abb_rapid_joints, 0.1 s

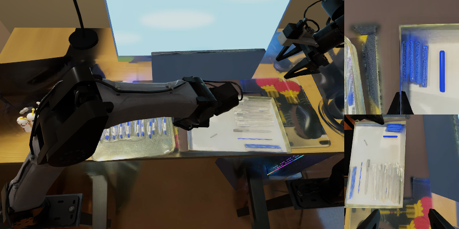R joints 1 101 93 -80 -32 -86, 329 -298 176, 1 54 -84, 100 -3 -1, 68. L joints -67 131 105 -53 -23 -61, 250 -18 27, 43 0 -90, -7 -100 -4, 3. Camera -70 77 595, 51 -7 -86, -7 -100 4
T_ROB_R: MoveAbsJ [1.2,101.4,93.1,-79.7,-31.9,-86.4], vmax, fine, tool0;
T_ROB_R: g_MoveTo 68.3;
T_ROB_L: MoveAbsJ [-67.1,130.9,104.8,-53.1,-22.8,-61.0], vmax, fine, tool0;
T_ROB_L: g_MoveTo 2.8;

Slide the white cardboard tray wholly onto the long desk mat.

T_ROB_R: g_MoveTo 68.7;
T_ROB_L: MoveAbsJ [-63.9,132.5,108.6,-54.2,-21.7,-58.7], vmax, fine, tool0;
T_ROB_L: g_MoveTo 0.0;
